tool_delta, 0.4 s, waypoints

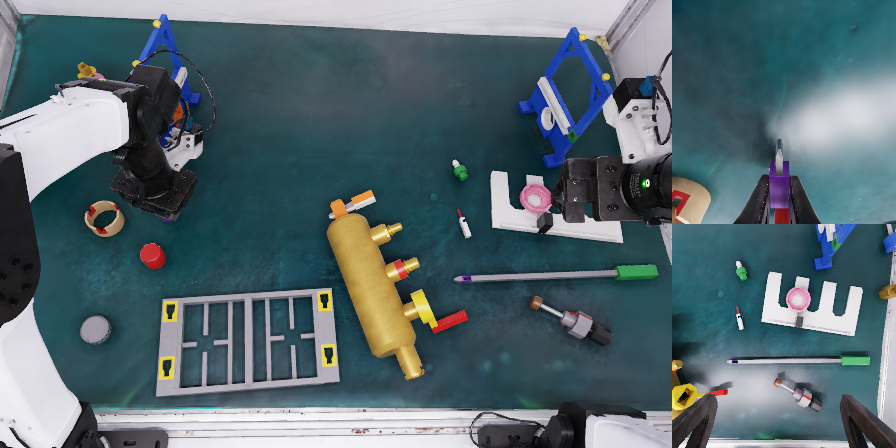R 334 500 291, -1 91 40, 100 0 1, 93. L -226 695 361, 0 100 -1, 93 0 -36, 11. Camera 724, 4 90 44, 100 -5 0

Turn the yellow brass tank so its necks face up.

R500500499500500500500 L500500508501501500489
